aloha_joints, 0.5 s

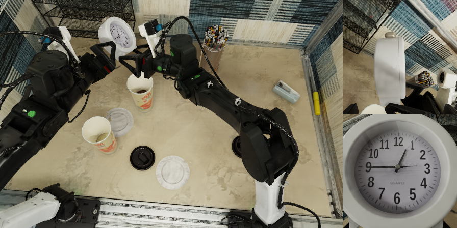R joints 37 119 93 18 -34 19, 431 134 273, 32 94 -12, 85 -34 -41, 73. L joints -22 64 61 -12 -9 -44, 367 187 351, 94 -22 -26, 0 -76 64, 85. Camera -19 -21 834, 43 3 -90, 8 -100 1
[-0.390, 1.110, 1.066, -0.213, -0.156, -0.760, 0.91, 0.649, 2.076, 1.621, 0.316, -0.598, 0.327, 0.79]

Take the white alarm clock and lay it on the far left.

[-0.390, 1.110, 1.066, -0.213, -0.156, -0.760, 0.91, 0.648, 2.080, 1.635, 0.352, -0.609, 0.327, 0.62]
